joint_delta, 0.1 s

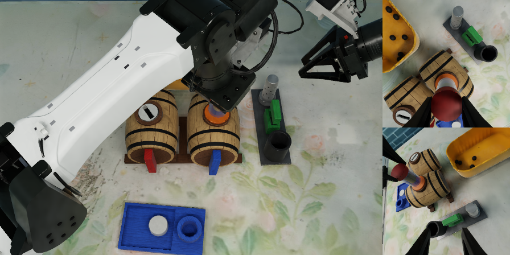R joints -3 125 114 -82 -53 -65, 420 -194 174, 0 79 -61, 87 -31 -39, 40. L joints -45 131 138 -80 -3 -4, 360 -41 185, 24 -17 -96, -65 -76 -3, 38. Camera 11 4 730, 46 0 -89, 0 -100 0

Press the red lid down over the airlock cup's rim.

R500500500500500500499 L500503514497500500494
